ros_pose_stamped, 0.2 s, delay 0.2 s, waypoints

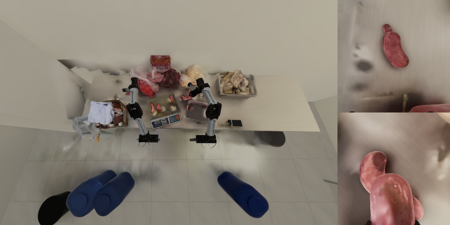R 484 -154 104, 16 40 -90, 69 -70 -19, 36. L 515 506 123, 26 56 -79, 92 10 37, 65. Camera -30 58 1085, 29 3 -96, 1 -100 -3
right_pose: {position: {x: 0.4843, y: -0.1544, z: 0.1042}, orientation: {x: -0.909, y: -0.355, z: -0.149, w: 0.162}}
right_gripper: {position: 0.0361}
left_pose: {position: {x: 0.5148, y: 0.5058, z: 0.1229}, orientation: {x: -0.594, y: -0.736, z: -0.316, w: 0.077}}
left_gripper: {position: 0.0647}

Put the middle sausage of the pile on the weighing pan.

right_pose: {position: {x: 0.4487, y: -0.0514, z: 0.1923}, orientation: {x: -0.939, y: -0.220, z: -0.222, w: 0.144}}
right_gripper: {position: 0.0314}
left_pose: {position: {x: 0.5147, y: 0.5173, z: 0.1192}, orientation: {x: -0.559, y: -0.756, z: -0.328, w: 0.088}}
left_gripper: {position: 0.0657}
